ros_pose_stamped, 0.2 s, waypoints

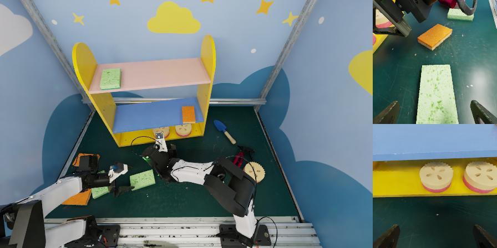R 359 55 108, 85 15 -50, 17 -99 0, 92. L 217 190 76, 28 -82 -50, -95 -31 -2, 92. Camera -51 -55 800, 63 -2 -78, -1 -100 2
right_pose: {position: {x: 0.3587, y: 0.0547, z: 0.1077}, orientation: {x: -0.863, y: -0.074, z: -0.498, w: 0.044}}
right_gripper: {position: 0.0916}
left_pose: {position: {x: 0.2174, y: 0.1895, z: 0.0756}, orientation: {x: 0.699, y: -0.511, z: 0.409, w: 0.287}}
left_gripper: {position: 0.0917}

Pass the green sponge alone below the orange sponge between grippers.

right_gripper: {position: 0.0922}
left_pose: {position: {x: 0.2331, y: 0.1837, z: 0.0512}, orientation: {x: 0.691, y: -0.515, z: 0.433, w: 0.263}}
left_gripper: {position: 0.0918}
